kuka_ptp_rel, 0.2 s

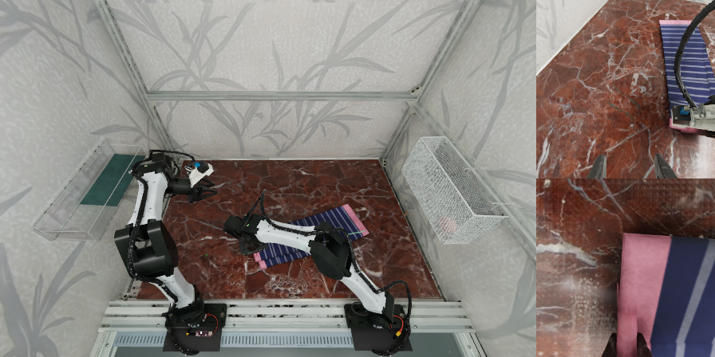R joints 64 135 112 -60 9 47, 232 120 21, 18 4 -98, 29 -96 1, 12. L joints 16 99 92 -72 56 77, 370 263 240, 32 -77 -55, -92 -40 2, 35. Camera -114 49 887, 63 1 -77, 1 -100 -1

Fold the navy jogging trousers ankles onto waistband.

R: PTP_REL {A1 3.78, A2 4.89, A3 10.17, A4 -2.12, A5 2.11, A6 3.40}
R: GRIP(0.0)
L: GRIP(36.2)
